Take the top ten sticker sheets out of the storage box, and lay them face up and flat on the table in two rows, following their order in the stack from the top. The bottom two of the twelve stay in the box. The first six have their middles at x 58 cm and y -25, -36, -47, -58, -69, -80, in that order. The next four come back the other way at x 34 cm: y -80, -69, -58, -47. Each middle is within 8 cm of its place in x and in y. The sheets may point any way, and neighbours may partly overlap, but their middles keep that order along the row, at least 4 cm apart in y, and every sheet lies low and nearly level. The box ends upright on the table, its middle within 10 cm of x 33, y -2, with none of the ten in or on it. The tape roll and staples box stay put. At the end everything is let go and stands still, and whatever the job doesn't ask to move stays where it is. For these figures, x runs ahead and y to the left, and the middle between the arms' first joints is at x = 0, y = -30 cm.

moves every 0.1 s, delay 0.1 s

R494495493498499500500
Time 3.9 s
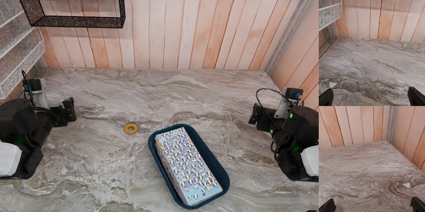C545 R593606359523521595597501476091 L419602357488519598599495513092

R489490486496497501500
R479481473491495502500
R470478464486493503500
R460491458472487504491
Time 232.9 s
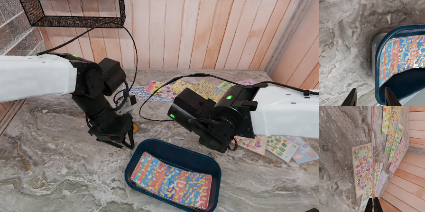C545 R544600334536565567530424558002 L479611320538592492586461468035

L501498489494501500500
L500498490494501500500
L500499492495501501500
L500500494496500501500
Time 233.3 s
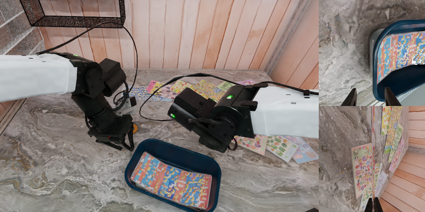C545 R544600334536565567530424558002 L479611318538592489586460469035

L500500496
L500500498
hold
hold
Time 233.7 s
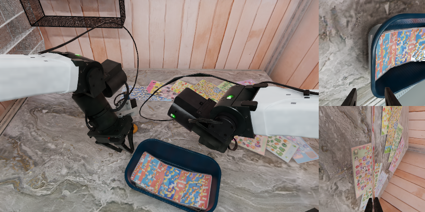C545 R544600334536565567530424558002 L479611316538591486586460470035

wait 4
L504506501501501500500
L507511500
L511518500
L512524499
L509527497501500500500
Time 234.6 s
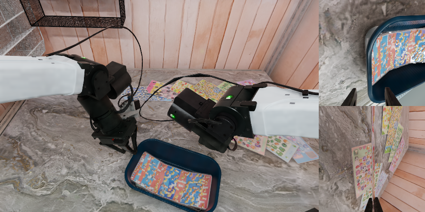C545 R544600334537565567530424558002 L482613317538591485586459468035

L507526497
L505521499
L504517500
L502512500
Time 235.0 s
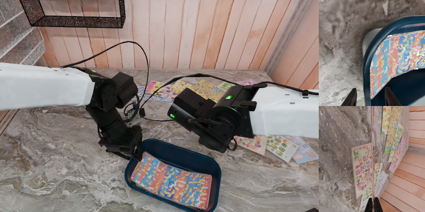C545 R544601334537565567530424558002 L485619315538591485586459468035

L499509499
L497508499500500501466
L496508498500500501466
L496508497499500501487
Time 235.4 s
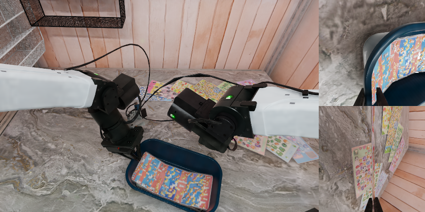C545 R544601334537565567530424558002 L486620316539591486585459468011

L495506498499500502493
L495505499500500502493
L495505499500500502493
L495505499
L495505498
L496505498
